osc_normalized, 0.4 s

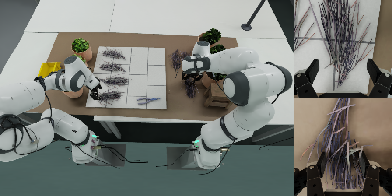R 422 -309 14, -13 2 -99, -8 -100 -1, 58. L 275 319 57, -4 -20 -98, -99 -8 6, 87. Camera -239 -29 1036, 45 2 -89, 5 -100 0

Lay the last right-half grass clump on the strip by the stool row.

[0.004, 0.004, -0.002, 0.000, 0.000, 0.000, 0.60, 0.000, 0.001, -0.003, 0.000, 0.000, 0.000, -0.99]
